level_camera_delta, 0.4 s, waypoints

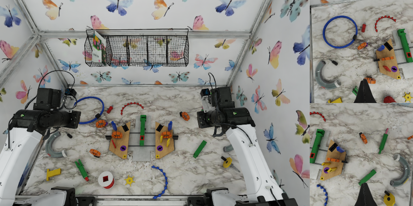R 209 616 414, -10 83 55, 98 -1 19, 0. L -331 608 410, 9 81 57, 99 1 -17, 0. Camera 883, 0 78 63, 100 0 0

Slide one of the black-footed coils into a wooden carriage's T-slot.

R495486486499497501500 L503491490497502500500
